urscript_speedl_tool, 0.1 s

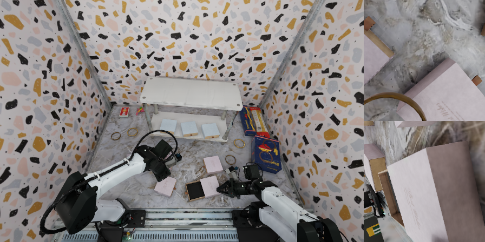R 201 823 240, -82 56 10, 55 82 -12, 2. L -69 778 305, 26 96 11, 51 -4 -86, 4. Camera 870, 1 77 64, 100 -2 0

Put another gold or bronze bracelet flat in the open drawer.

speedl(in_tool([0.000, 0.000, 0.000, -0.01, -0.02, 0.02]), a=5) # right
rq_move(247) # right
speedl(in_tool([0.085, 0.134, 0.018, -0.12, -0.03, 0.31]), a=5) # left
rq_move(255) # left
